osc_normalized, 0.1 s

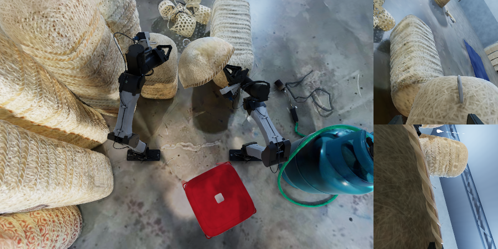R 297 -112 493, 40 80 44, -28 -35 90, 2. L 379 141 497, 78 -58 -25, -21 -62 76, 56. Camera -218 49 1237, 32 0 -95, 0 -100 0

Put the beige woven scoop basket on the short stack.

[-0.010, 0.015, -0.005, -0.001, -0.019, 0.022, 1.00, -0.007, -0.009, 0.002, -0.018, 0.010, 0.000, -0.20]
